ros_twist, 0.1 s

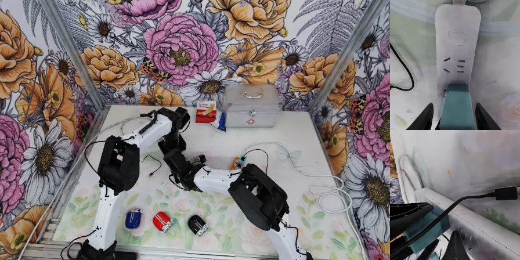R 372 112 36, 63 35 -69, -61 -33 -72, 0. L 407 123 53, -1 4 -100, 55 -84 -4, 49. Camera -72 -7 836, 62 4 -78, 6 -100 -1

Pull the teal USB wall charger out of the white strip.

right_twist: {linear: {x: -0.028, y: -0.026, z: -0.056}, angular: {x: -0.16, y: 0.14, z: 0.00}}
right_gripper: {position: 0.000}
left_twist: {linear: {x: 0.008, y: 0.000, z: 0.001}, angular: {x: 0.00, y: 0.00, z: 0.00}}
left_gripper: {position: 0.050}
